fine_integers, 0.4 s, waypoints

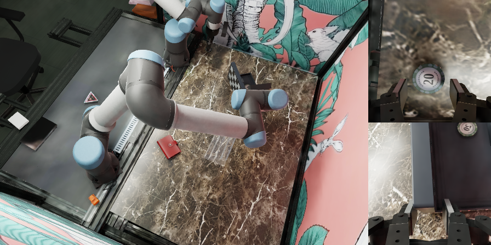R 490 176 114, -30 35 -89, 80 59 -4, 28. L 139 517 32, -6 -2 -100, 24 -97 0, 46. Camera 488 -523 1135, -20 42 -89, 90 44 0
49019,17571,11444,-12202,-23892,-2523,2804,13924,51691,3193,31094,3706,-1000,4640

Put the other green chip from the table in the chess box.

49029,17585,11460,-12201,-23892,-2521,2827,13875,51650,1874,31095,3686,-1010,4656
